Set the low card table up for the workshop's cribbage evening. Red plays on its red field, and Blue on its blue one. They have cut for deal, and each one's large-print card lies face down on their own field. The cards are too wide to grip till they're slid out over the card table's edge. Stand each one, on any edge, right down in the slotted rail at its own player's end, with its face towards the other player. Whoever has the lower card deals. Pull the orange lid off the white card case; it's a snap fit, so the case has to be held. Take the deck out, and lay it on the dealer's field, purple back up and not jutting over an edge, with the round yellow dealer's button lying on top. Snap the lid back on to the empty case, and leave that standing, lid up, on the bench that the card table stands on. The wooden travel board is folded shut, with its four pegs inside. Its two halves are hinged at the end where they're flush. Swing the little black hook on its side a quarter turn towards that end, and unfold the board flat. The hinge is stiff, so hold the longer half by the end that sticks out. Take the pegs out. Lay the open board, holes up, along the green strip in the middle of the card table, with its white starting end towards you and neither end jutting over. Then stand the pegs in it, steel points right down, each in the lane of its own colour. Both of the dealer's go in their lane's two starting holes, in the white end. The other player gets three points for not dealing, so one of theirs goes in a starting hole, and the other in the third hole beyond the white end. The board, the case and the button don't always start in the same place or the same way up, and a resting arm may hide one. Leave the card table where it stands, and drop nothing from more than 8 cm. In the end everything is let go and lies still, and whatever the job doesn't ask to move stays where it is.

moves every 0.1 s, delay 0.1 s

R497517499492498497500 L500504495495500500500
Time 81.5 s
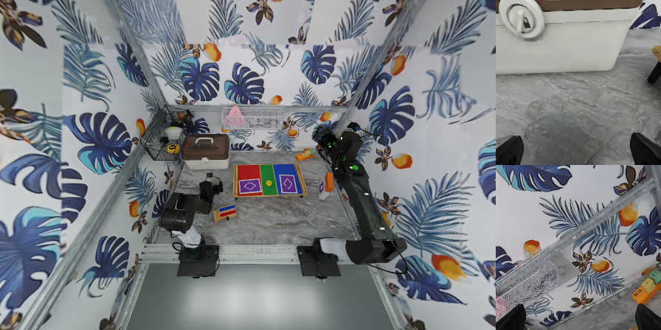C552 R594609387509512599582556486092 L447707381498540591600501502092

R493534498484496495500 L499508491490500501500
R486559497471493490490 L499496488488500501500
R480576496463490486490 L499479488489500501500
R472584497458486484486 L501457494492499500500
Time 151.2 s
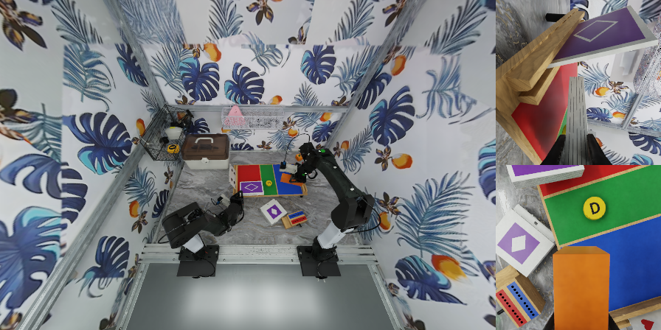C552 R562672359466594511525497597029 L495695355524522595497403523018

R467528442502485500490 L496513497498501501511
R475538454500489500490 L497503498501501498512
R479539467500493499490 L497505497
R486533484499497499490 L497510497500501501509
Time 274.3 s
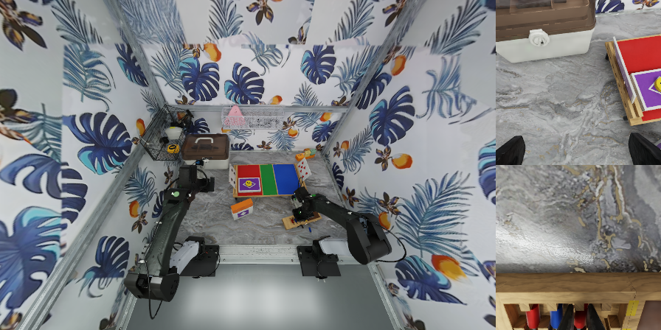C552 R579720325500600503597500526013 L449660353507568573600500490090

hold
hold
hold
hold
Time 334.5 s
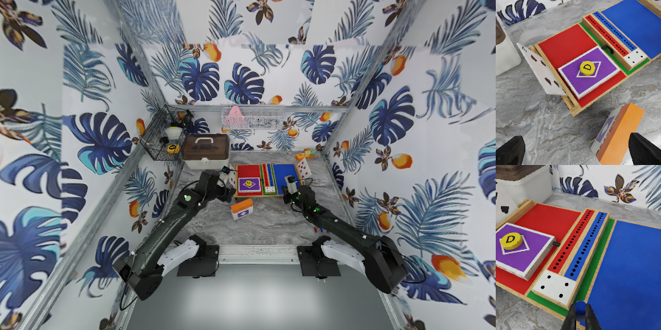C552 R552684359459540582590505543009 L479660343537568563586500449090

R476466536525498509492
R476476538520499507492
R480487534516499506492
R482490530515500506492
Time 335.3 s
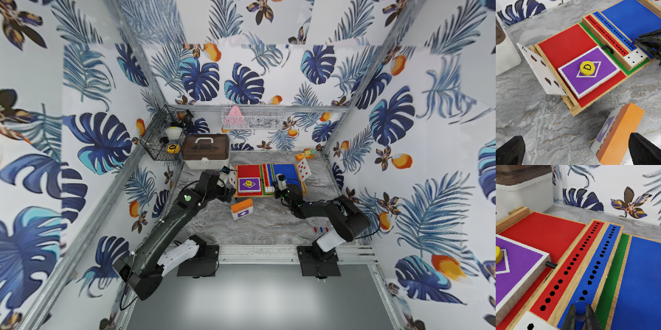C552 R544695372456530585589502546009 L479660343537568563586500449090

R496487505506500502492
R497487505505500502492
R497486505505500502492
R497487505505500502492
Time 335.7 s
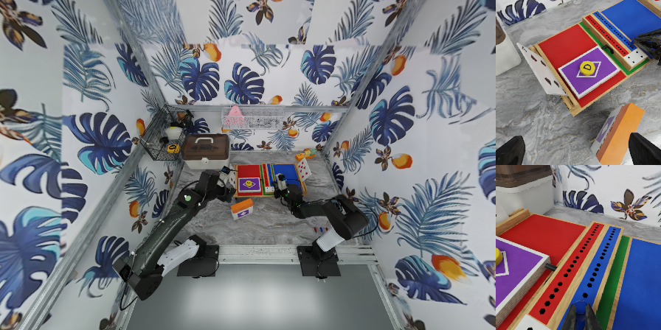C552 R544695373456529585589502546009 L479660343537568563586500449090

R497487505505500502492
R497487505505500502492
R497488504505500501492
R498491502503500501492
R499495501
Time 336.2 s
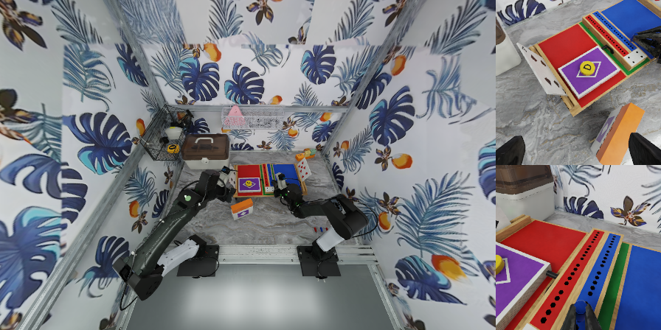C552 R543693374455526586589501546009 L479660343537568563586500449090

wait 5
R500498500501500501492
R500499500
R500501501
R500504500
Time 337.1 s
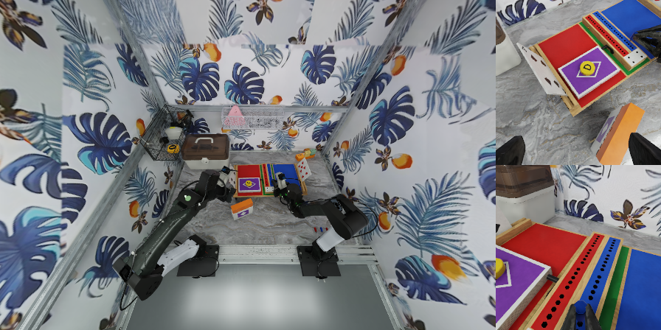C552 R543692374455525586589501546009 L479660343537568563586500449090

R500508500
R500512499
R501515497
R502514495
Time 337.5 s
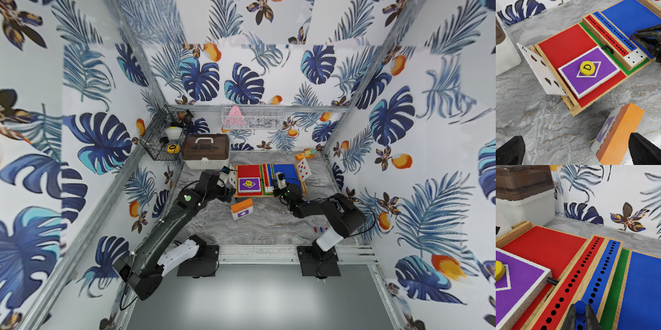C552 R542692375455523586589501546009 L479660343537568563586500449090

R503513494498500499492
R504514492497500498492
R504515492496500498492
R504519491494500497492
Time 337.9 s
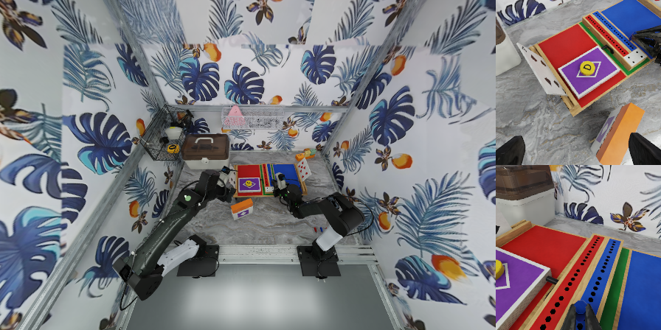C552 R542693375455523586589501546009 L479660343537568563586500449090

R504521491492500496492
R503523493490500494492
R503523494488500493492
R501515497490500494492
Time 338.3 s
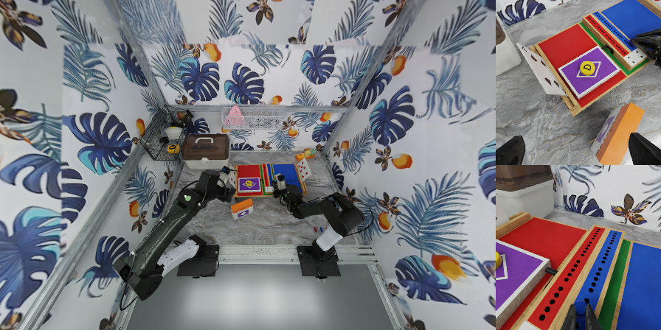C552 R543696374456527585589501546009 L479660343537568563586500449090

R500512499490500495492
R500508500493500496492
R499502501496500498492
hold
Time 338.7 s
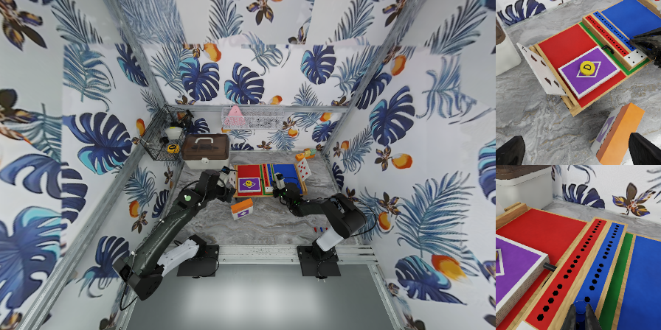C552 R542697374457534584589501546009 L479660343537568563586500449090

hold
hold
hold
R500500499500500500514
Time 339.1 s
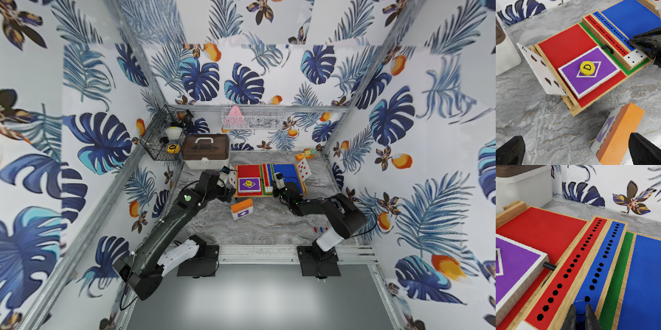C552 R542697375457535583589500546009 L479660343537568563586500449090

R500500499500500500511
R500500500500500500508
hold
hold
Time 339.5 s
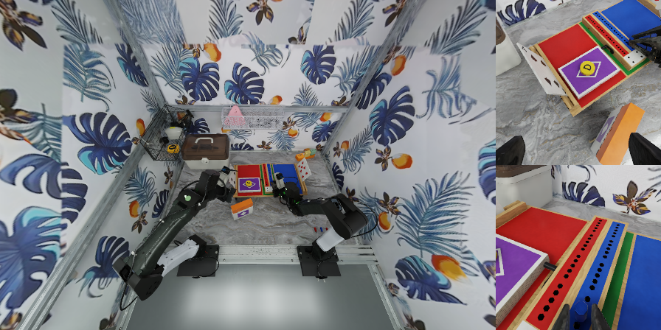C552 R542697374457535583589500546019 L479660343537568563586500449090

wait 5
R503504495497500499500
R505507491495500497500
R510504481492500496500
R515502473489500494500
